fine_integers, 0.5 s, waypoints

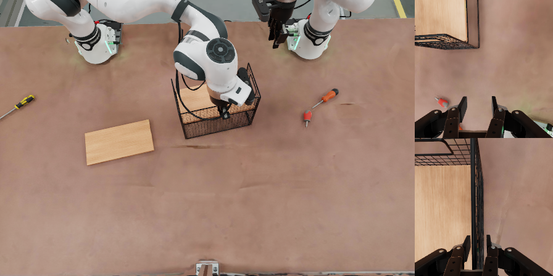R 432 73 200, -3 5 -100, 97 23 -2, 29. L 173 278 264, 15 0 -99, -97 -19 -14, 44. Camera 858 30 1040, -36 -1 -93, 1 100 -2
43246,7256,19963,-19191,-24114,-343,2944,17288,27764,26444,-23508,19312,-1696,4449

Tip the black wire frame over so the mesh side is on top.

43148,7381,20225,-19465,-24244,-426,4470,17354,27590,26358,-23499,19319,-1583,4421
